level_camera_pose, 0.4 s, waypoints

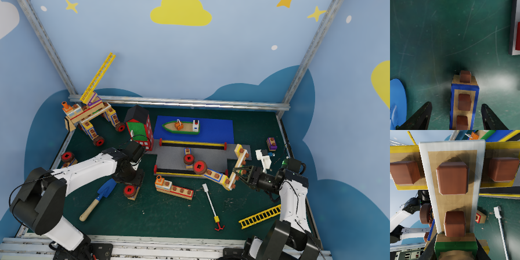R 180 705 365, -83 29 48, 38 92 12, 31. L -238 859 396, 1 99 15, 99 2 -15, 61. Camera 901, 3 78 62, 100 -3 0
R545676341417529548538592512031 L440715349501599515599502485061

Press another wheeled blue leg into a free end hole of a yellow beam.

R545676341417529548538592512000 L442719350504599515598499479061
